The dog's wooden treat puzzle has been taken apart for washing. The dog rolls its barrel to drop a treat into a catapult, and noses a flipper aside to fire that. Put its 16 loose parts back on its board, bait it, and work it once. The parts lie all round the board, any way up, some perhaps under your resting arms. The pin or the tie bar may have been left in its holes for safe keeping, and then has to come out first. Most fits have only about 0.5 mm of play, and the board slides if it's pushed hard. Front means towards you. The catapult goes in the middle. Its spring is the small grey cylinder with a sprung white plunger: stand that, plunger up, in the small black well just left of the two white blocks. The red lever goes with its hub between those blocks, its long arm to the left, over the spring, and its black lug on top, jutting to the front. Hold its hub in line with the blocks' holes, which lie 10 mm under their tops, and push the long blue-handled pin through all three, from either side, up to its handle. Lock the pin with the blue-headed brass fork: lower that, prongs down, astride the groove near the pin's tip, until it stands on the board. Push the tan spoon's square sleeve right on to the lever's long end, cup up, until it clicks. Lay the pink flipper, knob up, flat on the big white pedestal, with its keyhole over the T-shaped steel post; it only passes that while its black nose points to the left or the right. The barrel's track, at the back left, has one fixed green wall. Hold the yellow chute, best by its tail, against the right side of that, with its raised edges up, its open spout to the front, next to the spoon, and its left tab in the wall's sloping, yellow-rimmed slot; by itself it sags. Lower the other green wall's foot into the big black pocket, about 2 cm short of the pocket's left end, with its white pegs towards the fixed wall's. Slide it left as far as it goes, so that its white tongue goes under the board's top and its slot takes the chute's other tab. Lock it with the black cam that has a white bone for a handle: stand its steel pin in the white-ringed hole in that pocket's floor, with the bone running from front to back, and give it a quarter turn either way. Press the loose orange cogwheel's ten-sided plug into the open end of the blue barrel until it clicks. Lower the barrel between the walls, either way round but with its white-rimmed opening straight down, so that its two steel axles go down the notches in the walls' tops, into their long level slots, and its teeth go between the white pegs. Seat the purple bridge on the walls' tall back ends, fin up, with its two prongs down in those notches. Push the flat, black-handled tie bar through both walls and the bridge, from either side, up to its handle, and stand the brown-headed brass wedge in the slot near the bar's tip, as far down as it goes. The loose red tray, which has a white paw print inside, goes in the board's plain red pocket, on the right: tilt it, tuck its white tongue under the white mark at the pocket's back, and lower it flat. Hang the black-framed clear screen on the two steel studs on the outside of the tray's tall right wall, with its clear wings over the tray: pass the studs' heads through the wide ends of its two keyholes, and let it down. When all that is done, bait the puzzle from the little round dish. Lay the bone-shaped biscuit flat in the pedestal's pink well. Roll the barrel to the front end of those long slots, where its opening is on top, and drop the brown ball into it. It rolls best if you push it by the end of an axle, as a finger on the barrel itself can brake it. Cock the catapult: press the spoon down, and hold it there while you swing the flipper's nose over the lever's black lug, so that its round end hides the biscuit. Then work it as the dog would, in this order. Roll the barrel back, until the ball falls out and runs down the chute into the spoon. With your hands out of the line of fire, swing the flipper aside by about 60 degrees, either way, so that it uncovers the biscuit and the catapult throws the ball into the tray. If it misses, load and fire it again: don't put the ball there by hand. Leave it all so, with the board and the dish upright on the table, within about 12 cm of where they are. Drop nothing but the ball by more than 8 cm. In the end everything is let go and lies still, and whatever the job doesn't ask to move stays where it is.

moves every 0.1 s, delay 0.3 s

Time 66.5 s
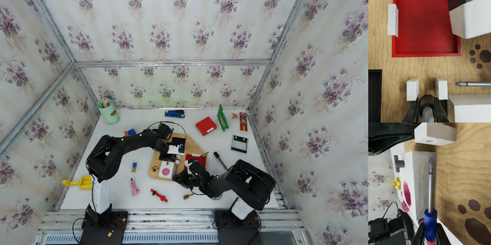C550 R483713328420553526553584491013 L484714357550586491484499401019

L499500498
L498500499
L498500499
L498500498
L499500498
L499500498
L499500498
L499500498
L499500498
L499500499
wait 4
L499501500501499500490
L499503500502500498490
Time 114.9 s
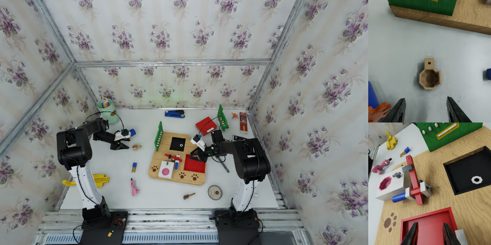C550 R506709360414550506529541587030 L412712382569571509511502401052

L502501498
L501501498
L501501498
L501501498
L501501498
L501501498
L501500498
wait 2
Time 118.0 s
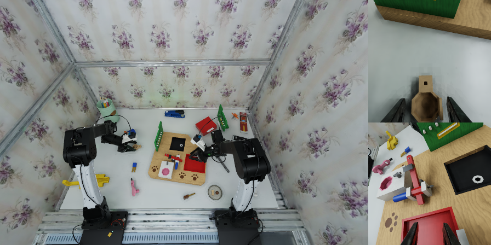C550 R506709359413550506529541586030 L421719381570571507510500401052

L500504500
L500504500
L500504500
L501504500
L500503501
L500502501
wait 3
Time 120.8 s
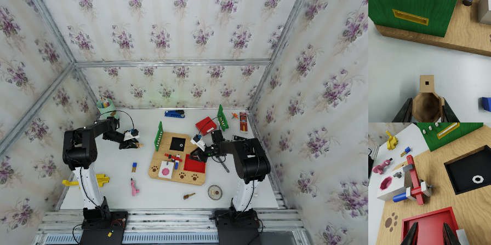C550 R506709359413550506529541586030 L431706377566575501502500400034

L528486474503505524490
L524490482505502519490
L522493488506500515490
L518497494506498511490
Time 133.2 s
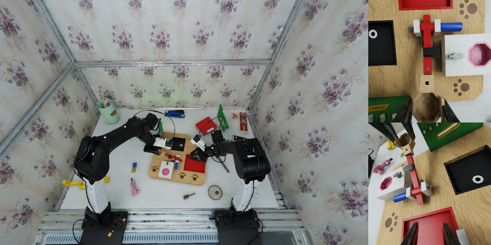C550 R506709359413550506529541586030 L463701362534594493481500402034

L504504498
L504503498
L504503498
L504502498
L504502498
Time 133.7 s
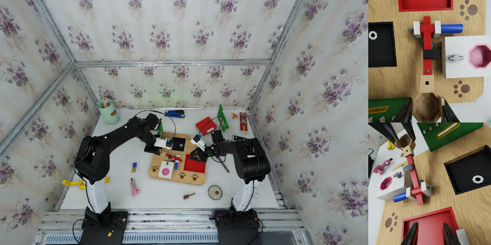C550 R506709359413550506529541586030 L463701361534594493481499402034

L504502498
L504502498
L504502498
L503502498
L502502499
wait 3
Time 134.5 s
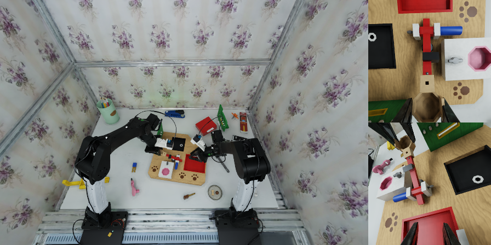C550 R506709359413550506529541586030 L464701361534594493482499402034

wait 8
L503502499500501500490
L506502499
L509503498
L512503498
L513502498500502499490
L512501499
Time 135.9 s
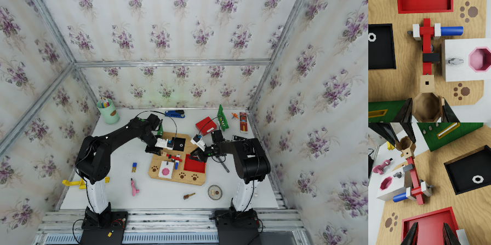C550 R506709359413550506529541586030 L464702361533594493482499402034

L509499500
L509499500
L509499500
L506499501
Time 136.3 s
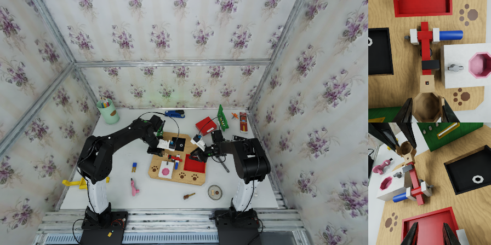C550 R506709359413550506529541586030 L466703360532594492481499402034

L503499502500500500490
L502499502
L502499502
L502499501
L502499501
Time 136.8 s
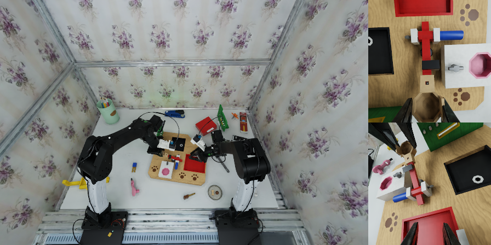C550 R506709359413550506529541586030 L466703360532594493482498402034

L502499501
L502499501
L502499501
L502499501
L502499501
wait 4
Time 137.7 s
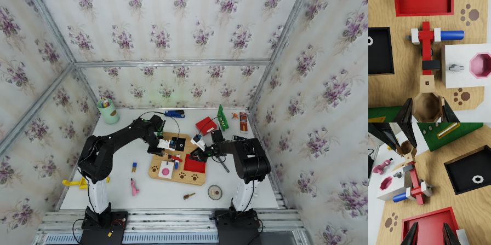C550 R506709359413550506529541586030 L466703360532595492482498402034

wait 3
L498499500500500501514
L494499499500500502507
L493492499500500502506
L489484500
L486476501
L483471500
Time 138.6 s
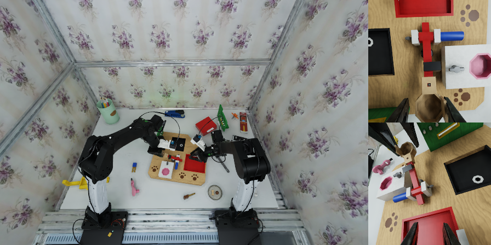C550 R506709359413550506529541586030 L467703360532595492481499402041

L476469499495491504500
L469467499492483506500
L464472498489476508500
L462479495487472510500
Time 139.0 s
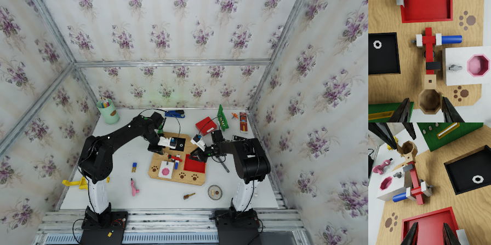C550 R506709359413550506529541586030 L467697362532595493481499402041

L461487492485469512500
L460491492484467514500
L456495493483462516500
L453500493482457517500
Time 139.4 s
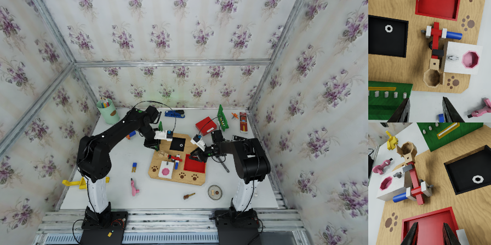C550 R506709359413550506529541586030 L461690363529595492505490401041

L450506492480454519500
L450509491480452520500
L451512491481451521500
L451513489482451522500
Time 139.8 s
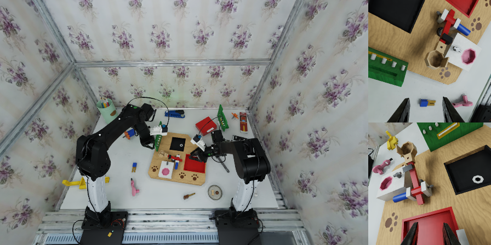C550 R506709359413550506529541586030 L451689364522597487542479412041

L451517487482451523500
L450522484482450525500
L452531480482452525500
L454536478483455524500
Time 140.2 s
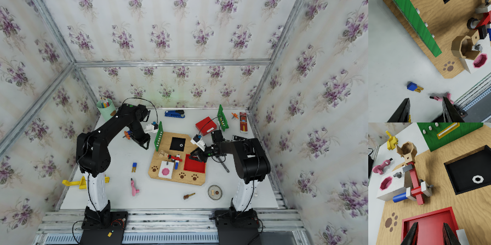C550 R506709359413550506529541586030 L440693364513597481580478444041

L462540477487465520500
L470542479491474516500
L478529485495485511500
L484516492498491508500
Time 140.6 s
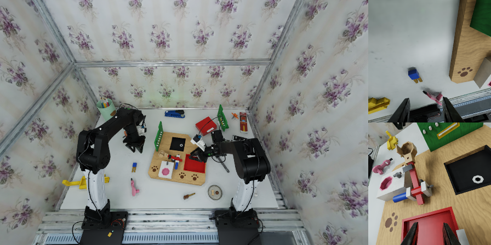C550 R506709359413550506529541586030 L430703360505595470599490486041

L486505497499495506500
L486501495498497505500
L485500492497498505500
L485500491496498505500
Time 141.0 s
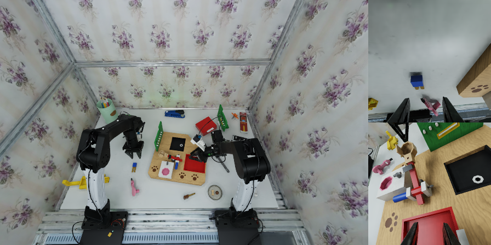C550 R506709359413550506529541586030 L429710358504595468600495498041

L485500491496498505500
L485500491496499505500
L485500491496499504500
L485500490496499504500
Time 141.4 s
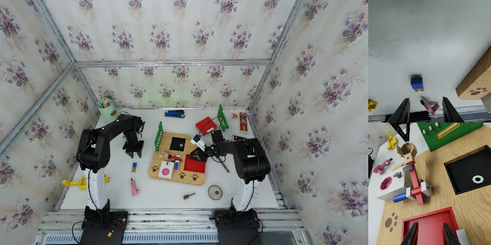C550 R506709359413550506529541586030 L429711358504595469600495499041

L486500490496499504500
L486500490496499504500
L485500490496499504500
L485500490496499504500
L485500490496499504500
L485500490496499504500
L485500490496499504500
L487499490496499504500
L492498492497500503500
L496497493498500502500
L498497494
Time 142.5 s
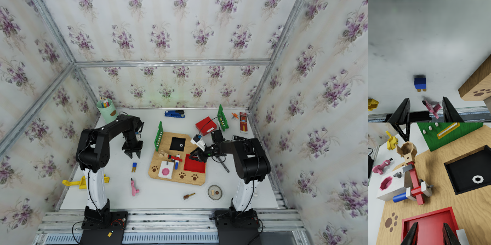C550 R506709359413550506529541586030 L426711358502595468600497500041

L498497494
L499496496
L499496496
L499496496
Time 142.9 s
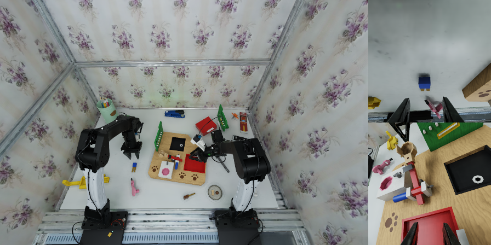C550 R506709359413550506529541586030 L425712357501594467600498500041

L499496496
L499496496
L498504493502501501500
L498511492505501501500
L499515493507502501500
L502512503511502500500
L503510510511501499500
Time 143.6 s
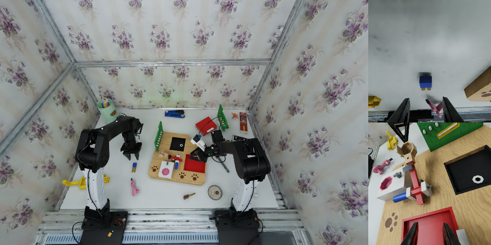C550 R506709359413550506529541586030 L424714353500593464600500500041

L504508511510501499500
L505507511508501499500
L505507509507501499500
L505507507506501499500
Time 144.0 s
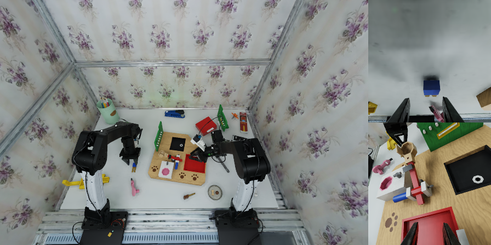C550 R506709359413550506529541586030 L423718351499595468600501499041

L505505506505501499500
L505503507505501499500
L505502507505501499500
L504501506504501499500
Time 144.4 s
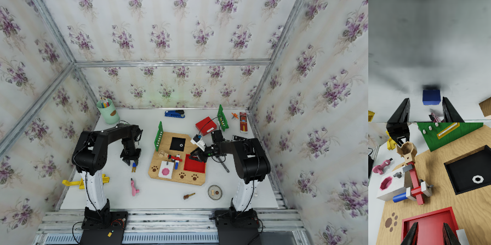C550 R506709359413550506529541586030 L423721351499595469600501499041

L504500506504501499500
L504499506504501499500
L504499506504501499500
L504499506503500499500
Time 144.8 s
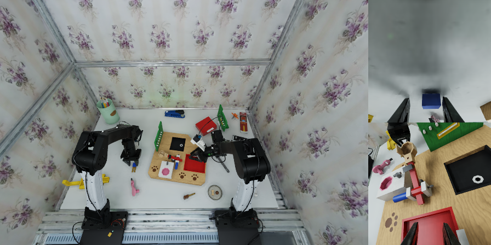C550 R506709359413550506529541586030 L423721351499595470600500499041

L504499506503501499500
L504499506503501499500
L504499506504501499500
L504499506503501499500
L504499506503501499500
L504499506503501499500
L504499506503501499500
L504499506503501499500
L504499506503501499500
L503499505503500499500
L502499504
L501498503
L501498502
L501498501
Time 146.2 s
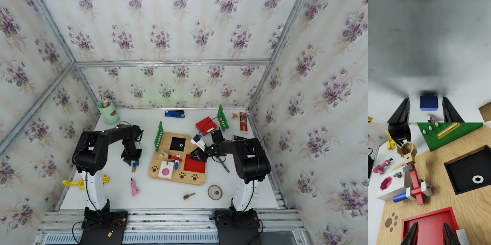C550 R506709359413550506529541586030 L424722352500596472600500498041

L501498501
L501498501
L501498501
L501498501
L501498501
L501498501
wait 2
L500499500500500500460
L500499500500500500460
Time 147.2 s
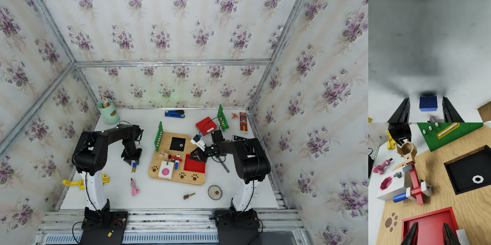C550 R506709359413550506529541586030 L424721353500596473600500499041

L500500500500500500481
L500499500500500500481
L500499500500500500481
hold
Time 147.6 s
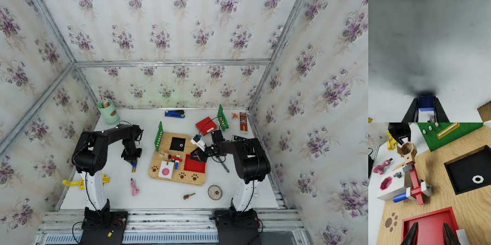C550 R506709359413550506529541586030 L424721353500596473600500499019

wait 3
L500489500
L500479500
L501464498502502501490
L502453496503503503490
L506449495508506506490
L509450496513508509490
L512460500518510510490
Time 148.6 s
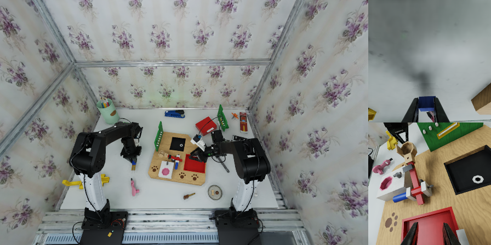C550 R506709359413550506529541586030 L425713354500597478600499498019

L513467506521510511490
L515476513523508510490
L517483519525507509490
L521488523527506507490
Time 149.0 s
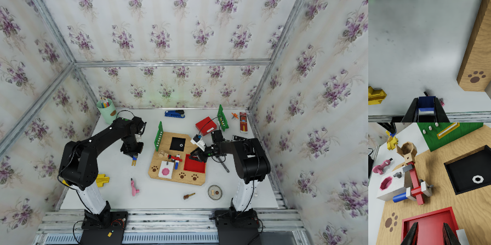C550 R506709359413550506529541586030 L431697353493600497599506486019

L525488527529505505490
L531487531532504503490
L536485533533503500490
L540484532534502498490
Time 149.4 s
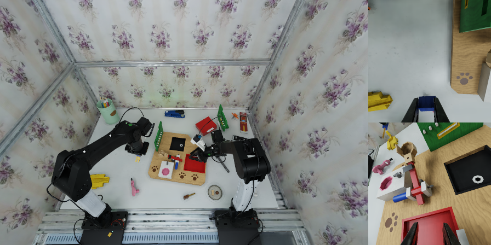C550 R506709359413550506529541586030 L439691356488597521596516479019

L543483532535502495490
L544483530534500493490
L544482528532499491490
L547482525532498488490
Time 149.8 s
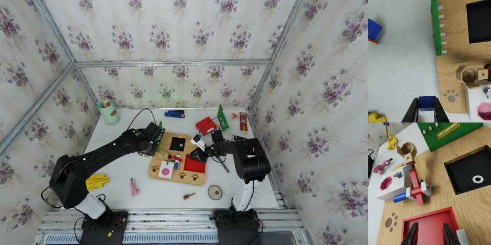C550 R506709359413550506529541586030 L452688360492587548595521476019

L550483521532498486490
L553489516532497484490
L555493513531497482490
L551503510529496481490
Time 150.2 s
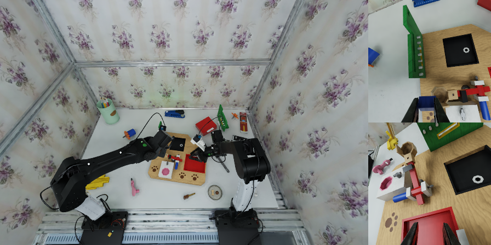C550 R506709359413550506529541586030 L467685363502572570595519477019

L546509507526495480490
L535514507521494482490
L526515508517494484490
L514515509513494487490
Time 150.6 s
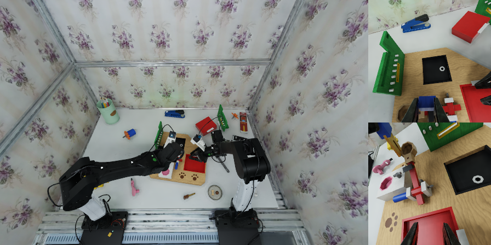C550 R506709359413550506529541586030 L483688361513553584597511478019

L506517508510495491490
L502510507507496493490
L501504507506496495490
L501500506505497496490
